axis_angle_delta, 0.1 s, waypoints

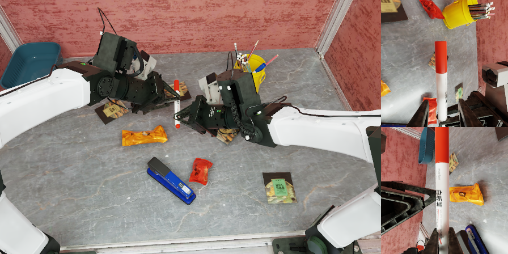R 307 -2 157, 40 79 -47, 10 -54 -83, 13. L 348 19 178, 27 -72 -64, -11 -68 72, 38. Camera -121 -1 697, 59 -4 -81, -7 -100 0

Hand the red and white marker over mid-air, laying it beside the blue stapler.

right position: -0.1 0.0 0.0; rotation: -0.30 -0.58 0.76 0.2; gripper: 0.0
left position: 1.2 -0.9 -1.1; rotation: 0.16 -0.24 0.96 2.4; gripper: 3.8
